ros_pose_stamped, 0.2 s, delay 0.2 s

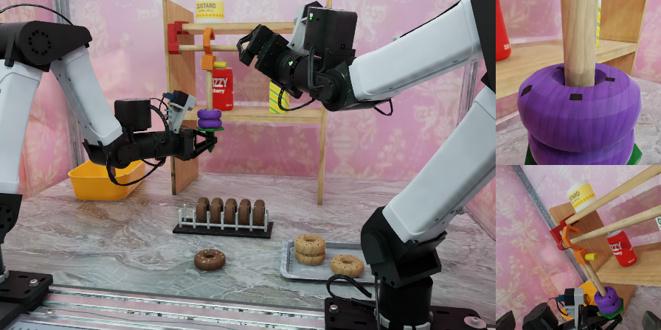R 282 -85 355, 77 61 17, 61 -63 -49, 95. L 426 55 171, 68 -73 -2, -73 -68 0, 20. Camera -508 -185 358, 96 15 -25, 16 -99 0
right_pose: {position: {x: 0.2817, y: -0.0849, z: 0.3554}, orientation: {x: -0.641, y: -0.048, z: -0.636, w: 0.427}}
right_gripper: {position: 0.0952}
left_pose: {position: {x: 0.4257, y: 0.0548, z: 0.1707}, orientation: {x: 0.654, y: -0.286, z: 0.641, w: 0.281}}
left_gripper: {position: 0.0198}

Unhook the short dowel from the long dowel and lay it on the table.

right_pose: {position: {x: 0.2816, y: -0.0849, z: 0.3557}, orientation: {x: -0.640, y: -0.048, z: -0.636, w: 0.427}}
left_pose: {position: {x: 0.4068, y: 0.0570, z: 0.1730}, orientation: {x: 0.651, y: -0.285, z: 0.646, w: 0.280}}
left_gripper: {position: 0.0083}
